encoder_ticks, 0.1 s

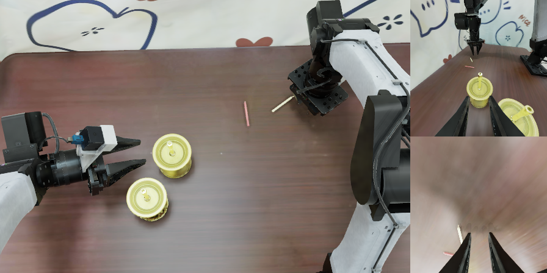R joints -3 116 82 -58 0 56, 364 -251 32, -3 1 -100, -86 -51 2, 30. L joints 6 87 36 -16 74 66, 267 94 120, 20 -95 -26, -98 -21 2, 35. Camera 44 -10 825, 32 -3 -95, -9 -100 0
2011,3364,2979,1390,2050,2686,30,2113,3043,2452,1868,2889,2794,35

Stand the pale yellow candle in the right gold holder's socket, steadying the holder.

2048,3383,3017,1377,2049,2712,30,2113,3043,2452,1867,2889,2792,34
